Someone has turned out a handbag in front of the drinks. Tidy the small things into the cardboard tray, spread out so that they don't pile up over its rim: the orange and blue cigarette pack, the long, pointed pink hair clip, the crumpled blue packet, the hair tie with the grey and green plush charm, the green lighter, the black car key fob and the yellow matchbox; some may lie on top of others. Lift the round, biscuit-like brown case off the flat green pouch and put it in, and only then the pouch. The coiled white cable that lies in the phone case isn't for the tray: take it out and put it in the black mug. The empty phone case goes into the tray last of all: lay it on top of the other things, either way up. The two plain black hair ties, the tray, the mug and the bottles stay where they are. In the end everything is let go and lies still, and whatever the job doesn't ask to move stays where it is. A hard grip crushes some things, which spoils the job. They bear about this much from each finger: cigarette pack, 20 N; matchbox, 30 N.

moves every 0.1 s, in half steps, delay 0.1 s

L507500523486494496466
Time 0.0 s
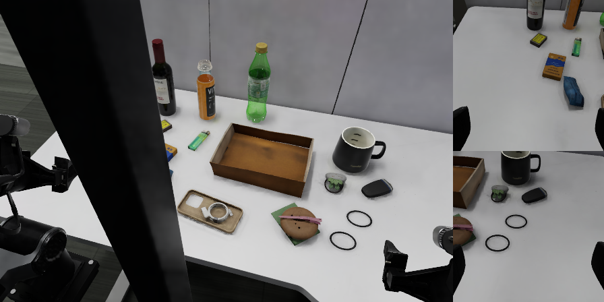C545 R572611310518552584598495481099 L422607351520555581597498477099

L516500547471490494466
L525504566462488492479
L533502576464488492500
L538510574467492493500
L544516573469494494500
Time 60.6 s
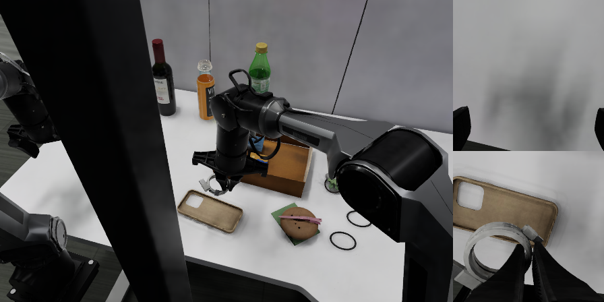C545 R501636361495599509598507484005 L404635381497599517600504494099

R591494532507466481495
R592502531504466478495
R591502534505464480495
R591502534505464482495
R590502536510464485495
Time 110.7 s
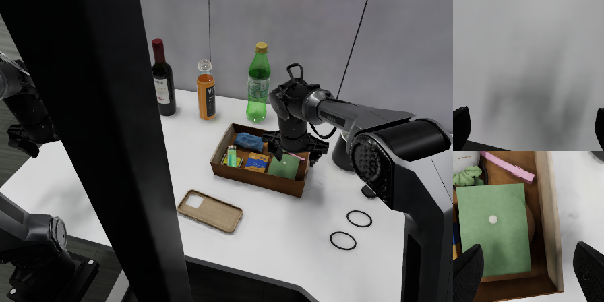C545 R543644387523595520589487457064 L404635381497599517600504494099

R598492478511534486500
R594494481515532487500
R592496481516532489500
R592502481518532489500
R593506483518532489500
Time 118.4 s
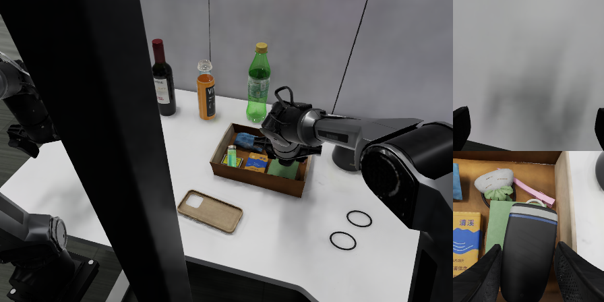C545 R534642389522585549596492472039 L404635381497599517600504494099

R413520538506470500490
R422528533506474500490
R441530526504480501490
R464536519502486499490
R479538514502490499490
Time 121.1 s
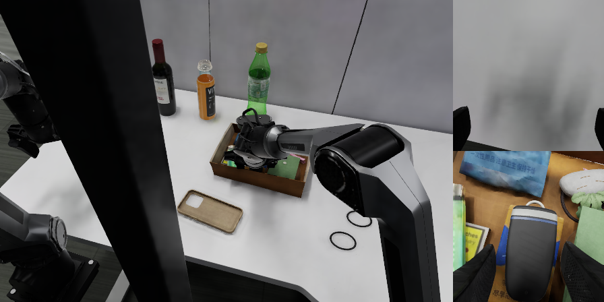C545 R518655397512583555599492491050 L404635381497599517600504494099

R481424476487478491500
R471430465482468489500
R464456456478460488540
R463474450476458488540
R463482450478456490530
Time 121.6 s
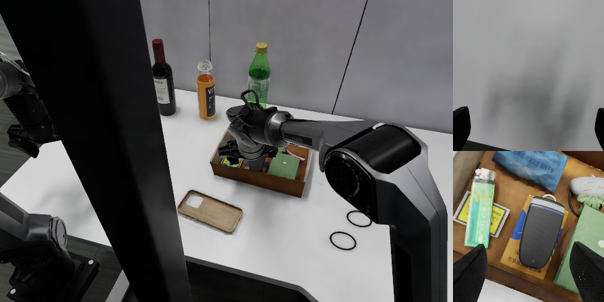C545 R513646391508588548598485510074 L404635381497599517600504494099

R461482451478456490510
R461484451479454492500
R459486452479454494500
R459490452480454495500
R459494452480454497500
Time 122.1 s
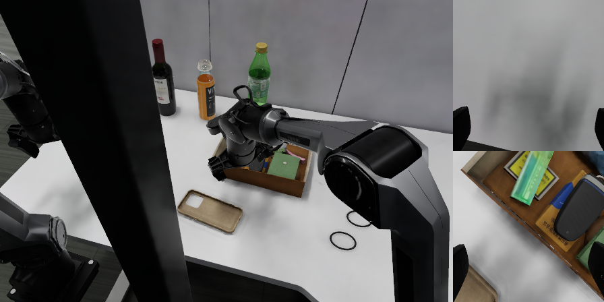C545 R506646381502594534589483542093 L404635381497599517600504494099

R459496452483452499500
R459500452483452499500
R457506452484450501500
R459508454484454503500
R469506465487466504500
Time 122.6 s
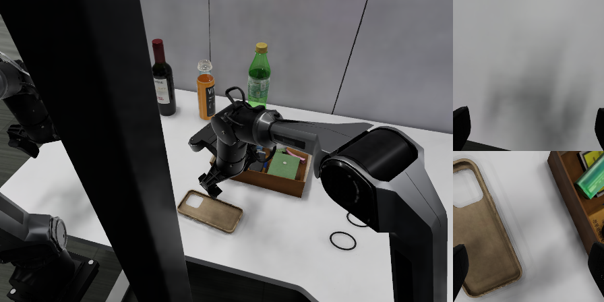C545 R498647372495597522570488571093 L404635381497599517600504494099

R475510470488472503500
R478514473490474501500
R478514475490476503500
R480512475490480503500
R486508479492484502500
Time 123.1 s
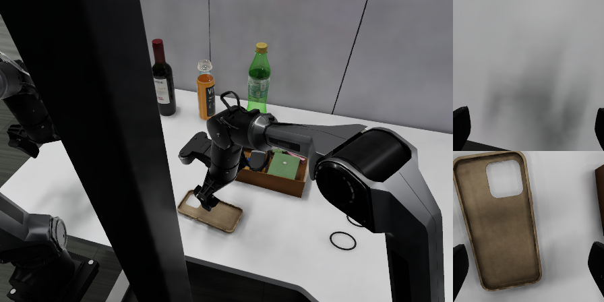C545 R494650367490598515555493583093 L404635381497599517600504494099

R489508482492486502500
R489510482492488502500
R488512481492488502500
R488512481492486502500
R491508484494490502500
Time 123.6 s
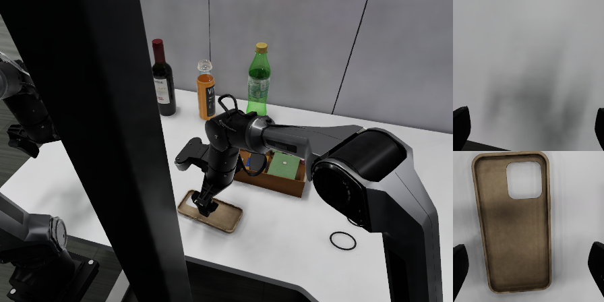C545 R492651364488599511548496588093 L404635381497599517600504494099

R494506487496494501500
R495502491
R496502493
R496500495
R496500495
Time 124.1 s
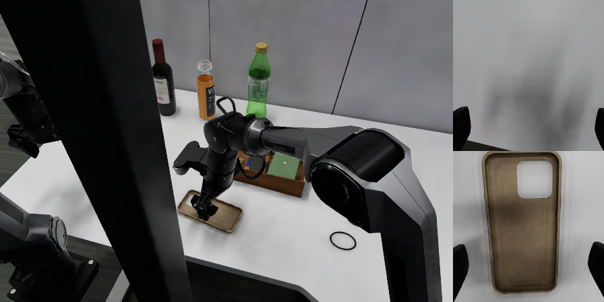C545 R491652363487599509545497589093 L404635381497599517600504494099

R497500497
hold
hold
hold
hold
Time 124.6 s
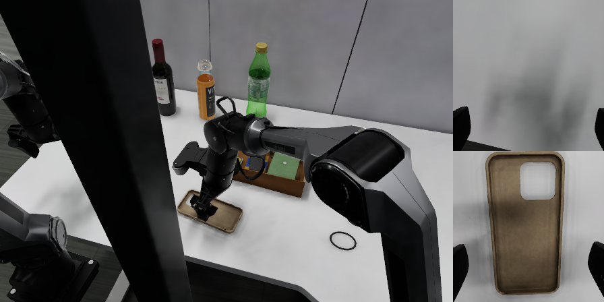C545 R491652363487599508545498589093 L404635381497599517600504494099

R496522501
R490544503498498501500
R487554504
R487556504
R489542505
R489532505
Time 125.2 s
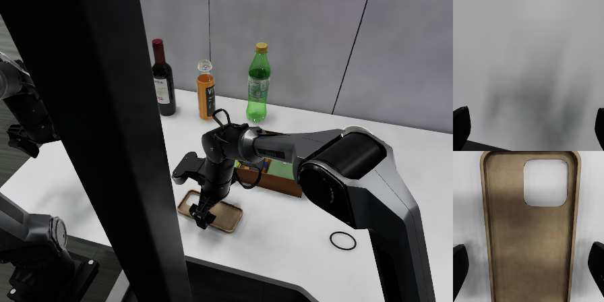C545 R490661362487599506544500590094 L404635381497599517600504494099

R491520505
R495512504
R497506503502498501468
R497502503502500501468
R499502502502500501481
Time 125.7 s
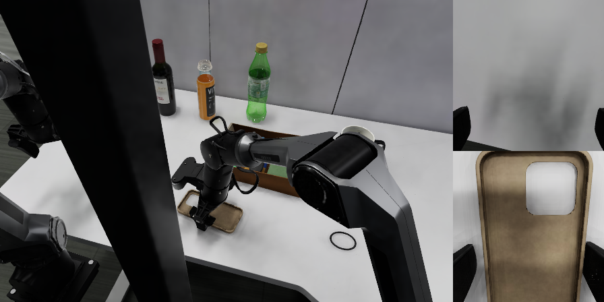C545 R489664362487599506543500590076 L404635381497599517600504494099

R499504502502500501490
R499502502502500501490
R499502502502500501490
R501486504
R501468504
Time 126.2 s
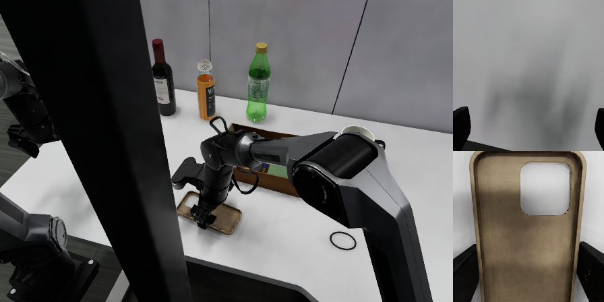C545 R489664362486599507543500590072 L404635381497599517600504494099

R501442504
R503418503
R501426504
R501448504
R501470504
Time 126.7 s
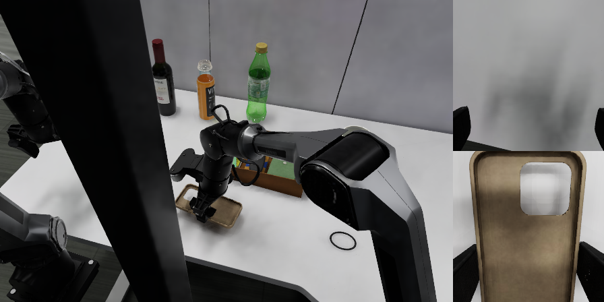C545 R488657362486599507543500590072 L404635381497599517600504494099

R501480504
R501480504
R501480504
R501482504
R501486504
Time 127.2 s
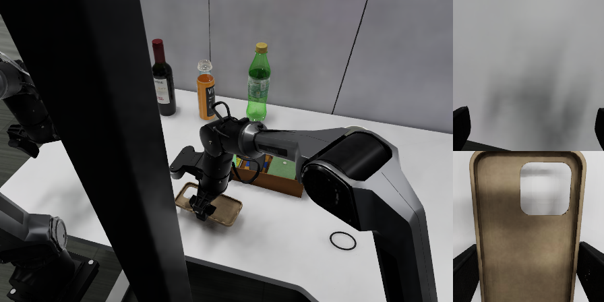C545 R488655362486599507543500590072 L404635381497599517600504494099

R501492504
hold
hold
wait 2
R518486513499516498490
R535470527497532497490
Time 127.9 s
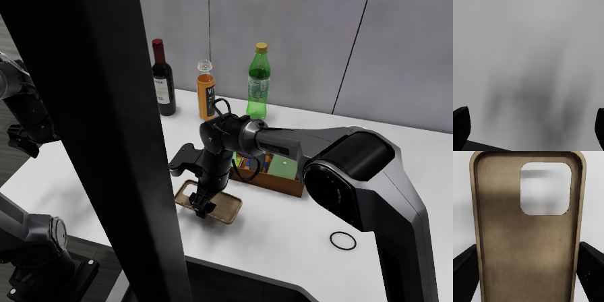C545 R488653363486599507543500590072 L404635381497599517600504494099

R550458537497546497490
R561456545499550496490
R564462542499552496490
R565468537499552498490
R565478531499552498490
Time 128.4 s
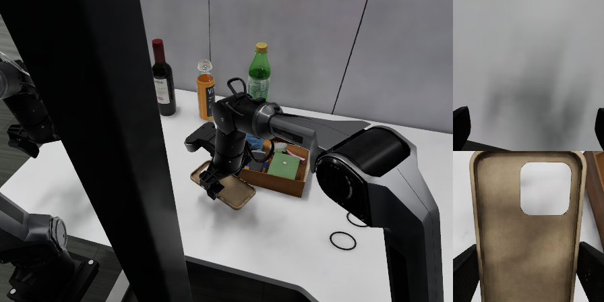C545 R498646370491599510568499573072 L404635381497599517600504494099

R568488526501550498490
R568496526501550498490
R570502525501550498490
R567506529502550499490
R566506533502550499490
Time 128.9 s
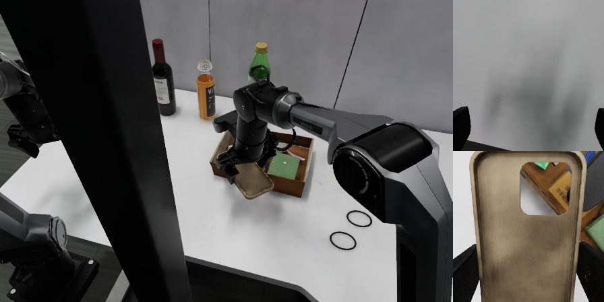C545 R510642376497599513589497545072 L404635381497599517600504494099

R563506538504550501490
R560504543504550501490
R558504548507550502490
R553506553507550502490
R552510556505550503490
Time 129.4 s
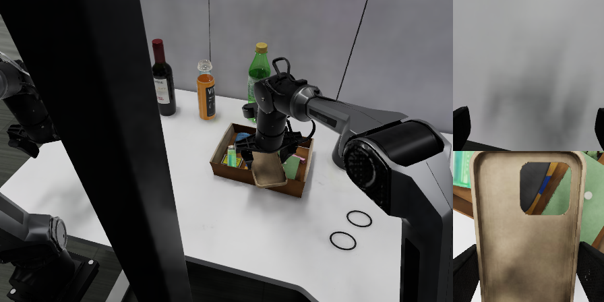C545 R522641383502598517599496512072 L404635381497599517600504494099

R551512560505550503490
R551516560504550501490
R547518555504546501490
R537520541502534499490
R524532526500522500490
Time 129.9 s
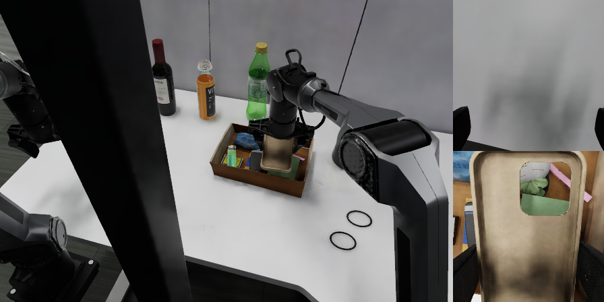C545 R531642395506597522598498479072 L404635381497599517600504494099

R517538516498514501490
R512542511498510501490
R510540512500506500490
R508534512
R507532508
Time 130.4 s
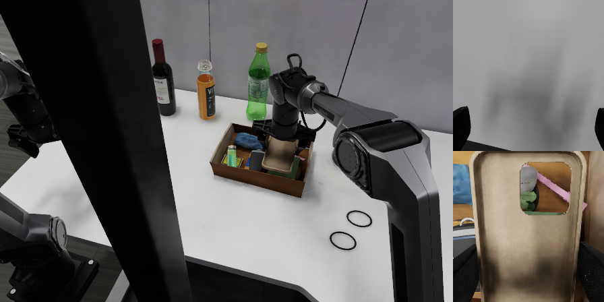C545 R533646398508597521595499470072 L404635381497599517600504494099

R507534504
R507536502
R506536500
R506530500
R506524500498502499518
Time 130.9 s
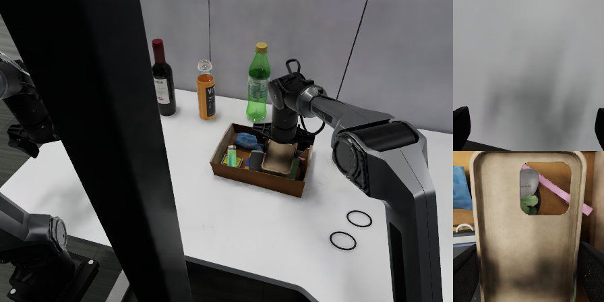C545 R533649399508597522595499470072 L404635381497599517600504494099

R506520500498502499518
R506518500499502498513
R506518500
R506518500
R504516499
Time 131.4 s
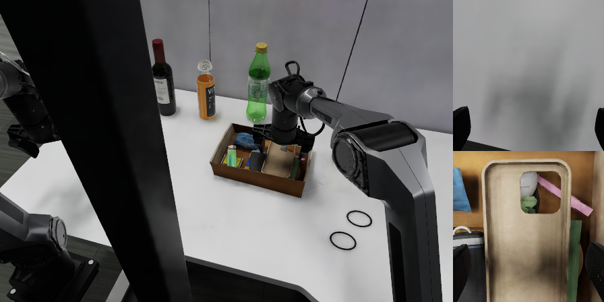C545 R534650399508597522595499469089 L404635381497599517600504494099

R504512499
R502506499
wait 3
R501466498
R501432496
R506402477502500501509
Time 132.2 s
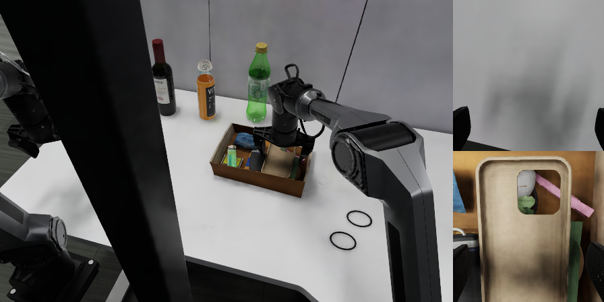C545 R534651399509597521595498469089 L404635381497599517600504494099

R508380462507500502509
R509380445509498504505
R510392435507496504500
R511408430505496503500
R510418433505496503500
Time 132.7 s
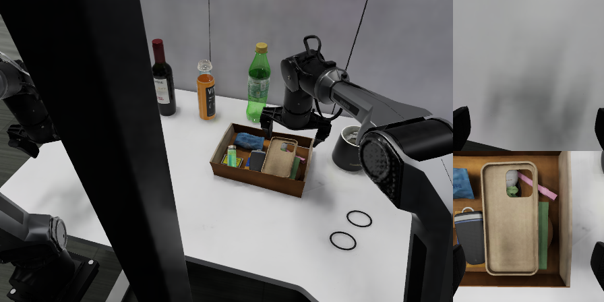C545 R538630392508596526594501467098 L404635381497599517600504494099

R505428440507496502500
R501436448507496502500
R498458463505496503500
R496476478
R497490488
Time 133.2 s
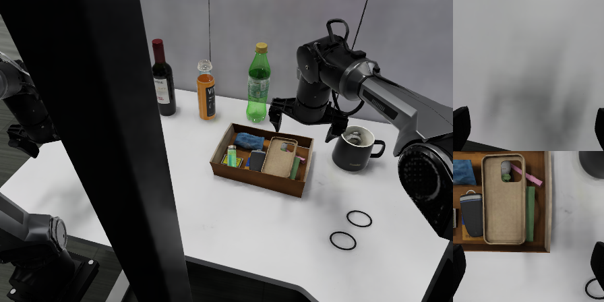C545 R540618383507595531595504468098 L404635381497599517600504494099

R493492492
R494492493
R494492493
R494492493
R496494495
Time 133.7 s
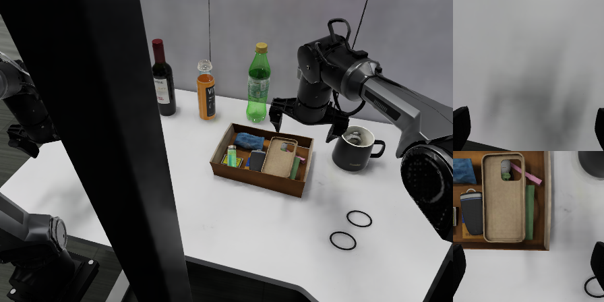C545 R540618382507595531595504468098 L404635381497599517600504494099

R497498497
hold
hold
hold
hold
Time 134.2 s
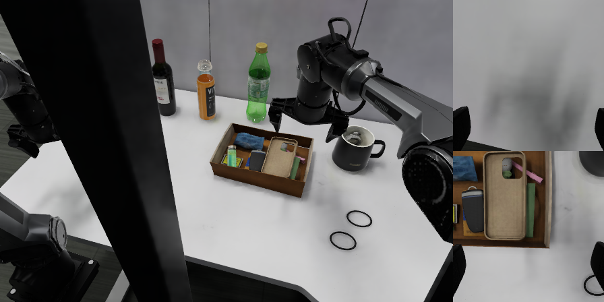C545 R539617381506595531595504469098 L404635381497599517600504494099

hold
hold
hold
hold
hold
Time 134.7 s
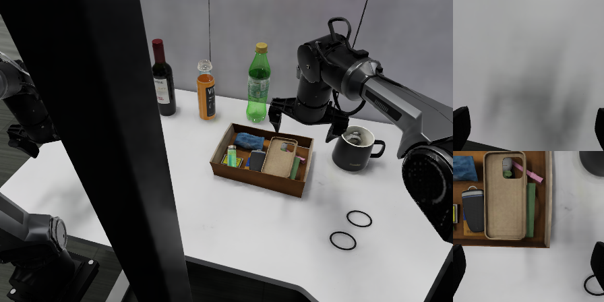C545 R539617381506595531595504469098 L404635381497599517600504494099

hold
hold
hold
hold
hold
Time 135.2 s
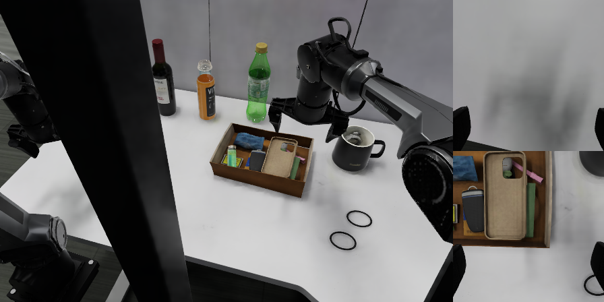C545 R539617381506595531595504469098 L404635381497599517600504494099

done
